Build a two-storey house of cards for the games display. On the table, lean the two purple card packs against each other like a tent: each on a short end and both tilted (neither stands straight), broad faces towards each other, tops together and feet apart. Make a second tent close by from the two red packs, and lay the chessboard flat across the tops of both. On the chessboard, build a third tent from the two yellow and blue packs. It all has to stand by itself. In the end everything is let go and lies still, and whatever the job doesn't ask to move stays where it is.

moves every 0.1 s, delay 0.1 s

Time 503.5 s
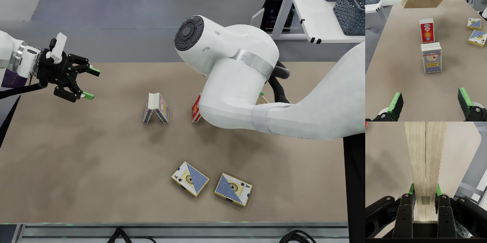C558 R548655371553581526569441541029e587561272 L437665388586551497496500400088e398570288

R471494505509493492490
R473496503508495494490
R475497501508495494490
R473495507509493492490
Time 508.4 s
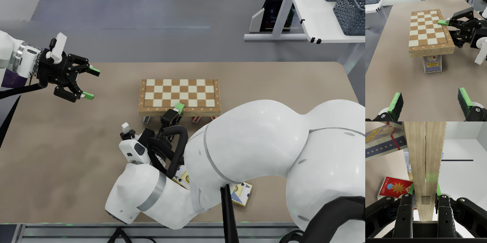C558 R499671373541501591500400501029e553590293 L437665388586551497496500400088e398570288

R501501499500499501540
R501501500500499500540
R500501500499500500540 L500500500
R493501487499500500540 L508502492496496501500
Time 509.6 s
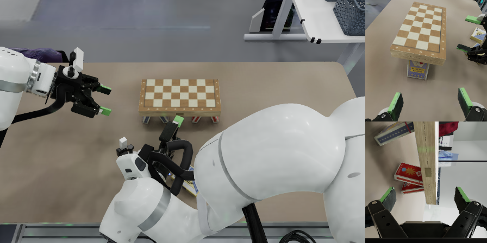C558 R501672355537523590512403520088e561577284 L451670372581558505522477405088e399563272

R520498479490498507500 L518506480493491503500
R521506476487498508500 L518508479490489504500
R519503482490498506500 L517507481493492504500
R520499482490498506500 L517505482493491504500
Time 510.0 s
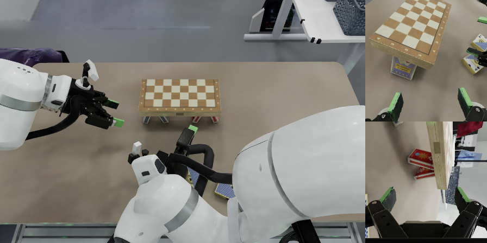C558 R509671347531540586521409535088e573566272 L459673364578563508535468412088e399561265

R519507478486498508500 L517507481489487504500
R516503484490499506500 L516506483493491504500
R518499485491498506500 L517504483494491504500
R517510480486499508500 L515505484490488503500
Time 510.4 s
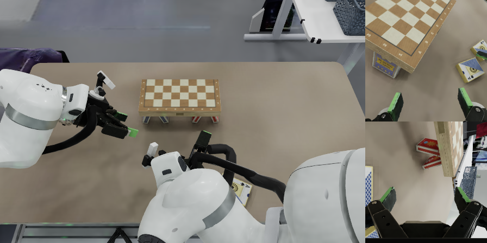C558 R515672341525554581527416547088e582560258 L465675358574567511547460422088e399559260

R523507479483497511500 L524508476488487505500
R524503479484497510500 L525506477488486506500
R520508479483498510500 L521505481488486506500
R518508482483498510500 L521505481488486506500
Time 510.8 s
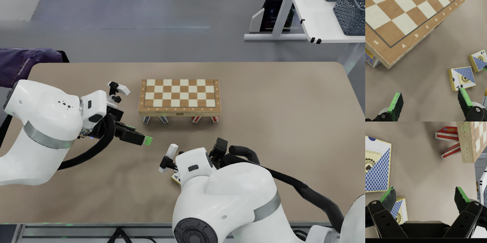C558 R523675333514573567536434565088e591558241 L474677349567573512564451441088e400559256

R516507483484497510500 L520504482488486506500
R516508482484497510500 L519503483488486505500
R514507485483497510500 L518503485488486505500
R512506486483497510500 L518504485488487506500
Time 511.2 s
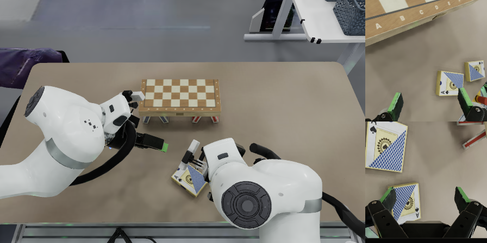C558 R530678327498589546542459581088e603558236 L483679341559580510578446469088e403559254

R510506487483497510500 L518504487488487506500
R509507487483497510500 L517503489488486506500
R508506489483497510500 L516502490488486506500
R506505490483497510500 L516502490488486506500
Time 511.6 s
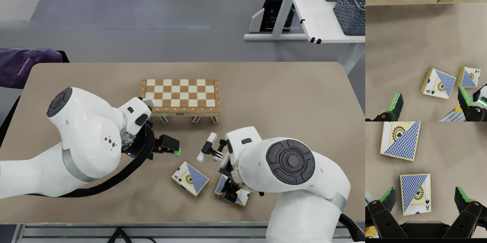C558 R533680323485595526543482588088e612558239 L490680336552585506585448492088e405559255

R505504491487498508500 L515502492488486505500
R503503493491498505500 L513502492488487505500
R502503494496499502500 L512501493488487505500
R502503495 L512501494488487505500
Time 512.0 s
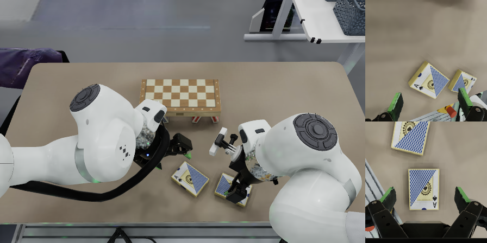C558 R535682321476596511542501591088e620559244 L496681332546589500587455519088e407560256

R501502497 L511502494488487506500
R500501498 L511502495488487506500
L506500498493492503500
L505500498493492503500
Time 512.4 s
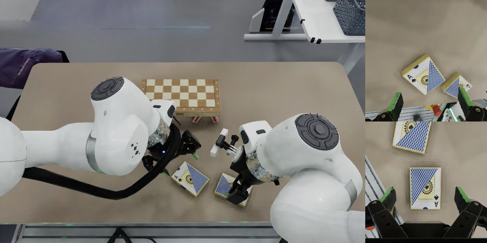C558 R535682320475596510541501591088e621559244 L501681330540591493584466542088e410560259

L504501496491490503500
L506500497493493503500
L506500499492491503500
L504502497489488505500
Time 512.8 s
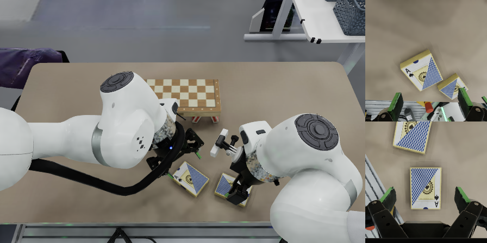C558 R535682320475596510541501591088e621559244 L503682328538591487579475556088e411561262

L505501498488487505500
L504501500488487505500
L502501499489488505500
L502500499490489504500
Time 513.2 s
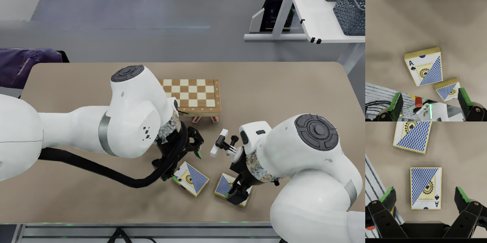C558 R535682320475596510541502591088e620559244 L505682327535591477565494575088e413562266

L501499501495494502500
hold
hold
hold
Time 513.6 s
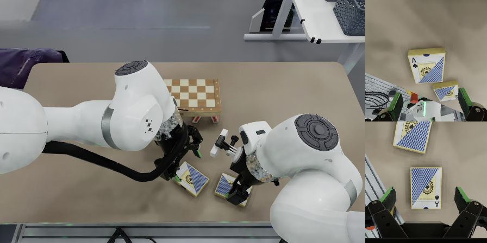C558 R535682320475596510541502591088e620559245 L505682327535590474561499579088e414563268

hold
R500508500 L500508499
R500516500 L500516499
R499520501 L501521500
R499518502 L502518501
R499508501 L501508500
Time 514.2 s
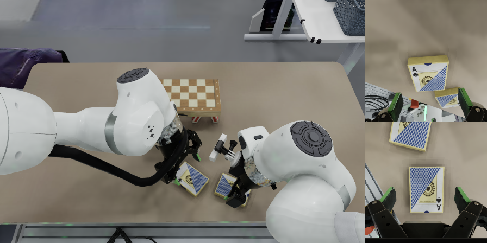C558 R535688319476597509542502591088e616558248 L505688327535590475562499579088e415564270

R500508501 L501507500
R500509501 L501509500
R500509501 L501509500
R499507501 L501508500
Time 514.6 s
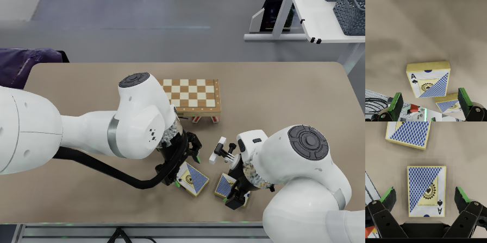C558 R535691319476597509542502591088e613558250 L505691327535590474562499579088e416565272

R499506501 L501506500
R500507501 L501507500
R500507502 L501507500
R500506501 L501506500
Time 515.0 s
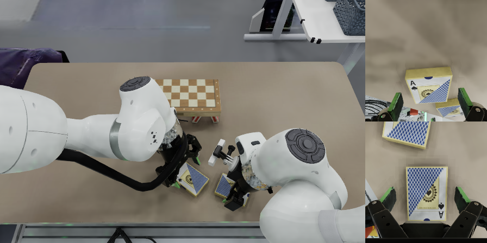C558 R535694319476597509542502591088e610557253 L505694327535590475562499579088e418566273

R500505501 L501505500
R500505501 L501505500
R500502501 L501502500
hold
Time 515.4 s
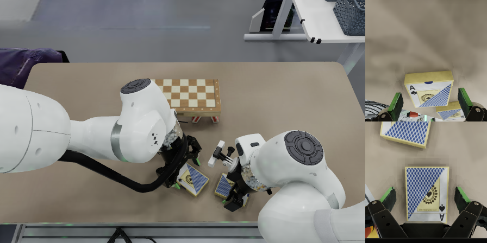C558 R535696319476597509542502591088e609557254 L505696327535590475562499579088e418566274

hold
hold
R500500501501500500460 L500501500500500500460
R500501501501500500460 L500501500500500500460
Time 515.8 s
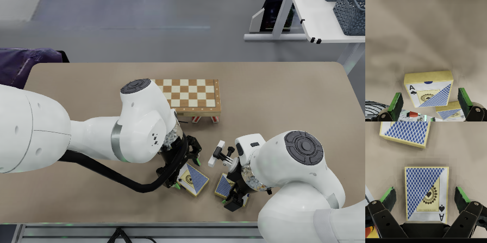C558 R535696319475596510542502591085e609557254 L505696327535590475561498579085e418566274

R501501501500500500460 L500501500500500500460
R501501501500500500460 L500500500500500500460
R500499501500500500460 L500500500500500500460
R499499500500500500460 L500500500500500500460
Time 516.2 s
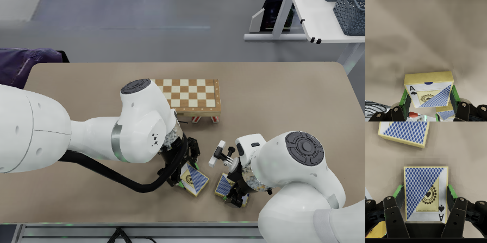C558 R535696320475596510542501591065e609557254 L505696327535590475561498579065e418566274

R499499500500500500460 L500487500502503499460
R500500500500500500460 L499473500504506499460
L494463503507510498490
L488464505510514497490
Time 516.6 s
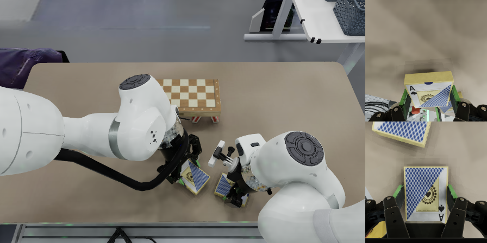C558 R535696320475596510542501591065e609557254 L505689327535591477567494574065e416564271

L482472512511515496490
L479475516511514497490
L485484512506509498490
L487484513506509498490
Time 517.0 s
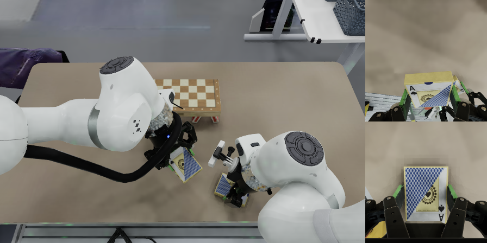C558 R535696320475596510542501591065e609557254 L499678332536592484579480558065e410561262

L487481518509513497490
L488483515507508498490
R498483503 L488484512507509498490
R496466505 L490484516510514497490
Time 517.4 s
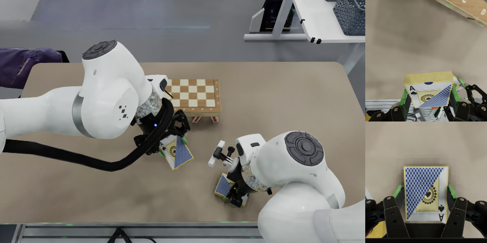C558 R535695320475596510541501591065e610557253 L494671338537592488586471543065e407560259

R493459512 L488479522510513497490
R492467516 L488481518508511498490
R490478519 L493486513507510498490
R489478521 L493486514508510497490
